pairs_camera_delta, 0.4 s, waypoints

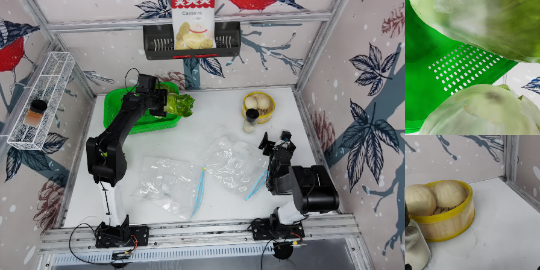R 326 11 995, 21 -74 64, 97 24 -4, 93. L -166 -145 1033, 31 -9 95, 5 -99 -11, 69. Camera 969, -2 -53 -85

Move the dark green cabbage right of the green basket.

R: position x=+0 y=+0 z=+0 | L: position x=+162 y=-32 z=+46 rotation rx=+19.9 ry=+1.4 rz=+8.7 grip=-41
